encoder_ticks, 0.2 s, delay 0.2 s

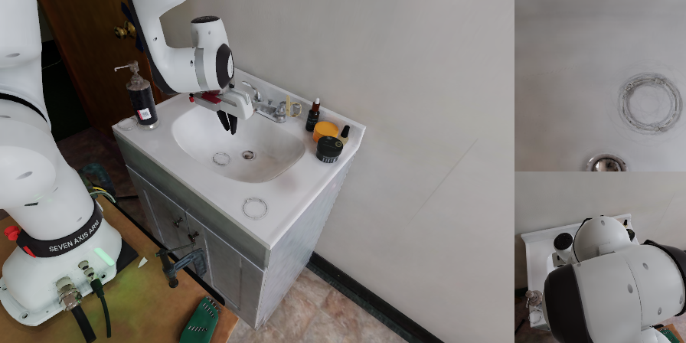R joints -17 16 17 -141 -39 164 -98, 497 27 -7, 14 -9 -99, 3 100 -8, 22. Camera -39 -440 534, 58 38 -72, 59 -80 6
1851,2232,2244,439,1609,3910,931,22

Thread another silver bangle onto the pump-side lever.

1781,2305,2268,443,1639,3990,825,23
